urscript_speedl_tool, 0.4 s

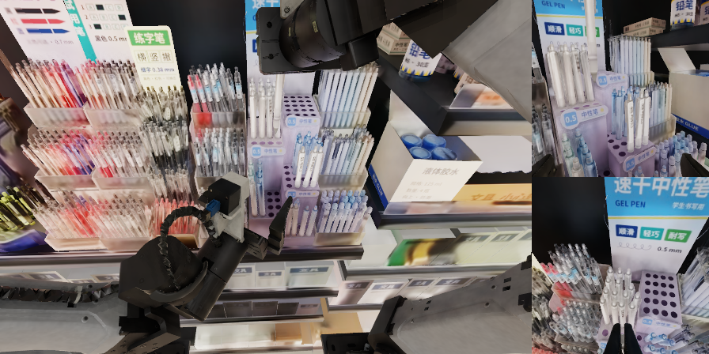R 26 113 383, -20 42 89, 98 1 21, 5. L -1 295 273, 48 -20 85, 87 2 -49, 93. Camera 544, 1 69 72, 100 -2 0

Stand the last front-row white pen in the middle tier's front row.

speedl(in_tool([-0.125, 0.032, 0.033, 0.01, 0.02, -0.01]), a=5) # right
rq_move(255) # right
speedl(in_tool([0.000, 0.000, 0.000, 0.00, 0.00, 0.00]), a=5) # left
rq_move(0) # left
